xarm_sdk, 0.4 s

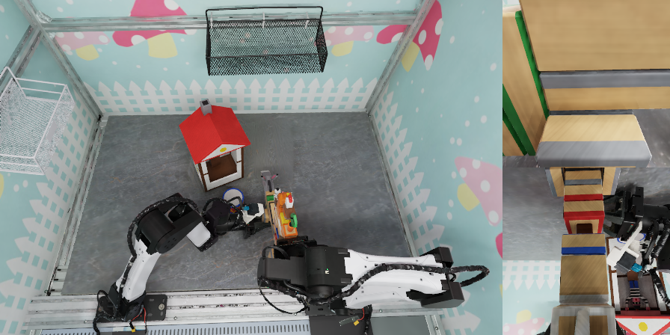R 129 -141 224, 69 9 -72, -12 99 1, 31. L 254 -112 35, 11 -98 -17, -99 -12 0, 30. Camera -105 -27 986, 51 -3 -86, -3 -100 2
right.set_servo_cartesian([129.2, -140.9, 223.8, 179.6, 44.0, -173.5])
right.set_gripper_position(282)
left.set_servo_cartesian([253.7, -112.2, 35.3, 179.1, -80.0, -82.4])
left.set_gripper_position(270)

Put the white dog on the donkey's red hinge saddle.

right.set_servo_cartesian([115.6, -139.9, 210.1, 180.7, 39.5, -171.7])
right.set_gripper_position(0)
left.set_servo_cartesian([253.2, -111.3, 32.3, 174.4, -78.8, -77.9])
left.set_gripper_position(0)
